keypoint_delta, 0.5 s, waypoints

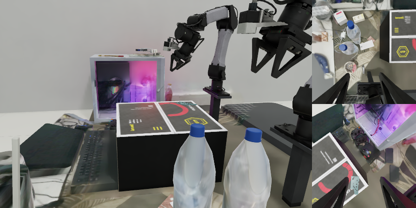R 98 131 1084, -46 85 25, 47 -1 88, 71. L 253 59 491, -41 91 -6, -16 -1 99, 69. Camera 507, 0 29 96, 100 -1 0

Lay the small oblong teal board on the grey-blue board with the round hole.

R549614409498498515502498502 L500500500499500505500500496
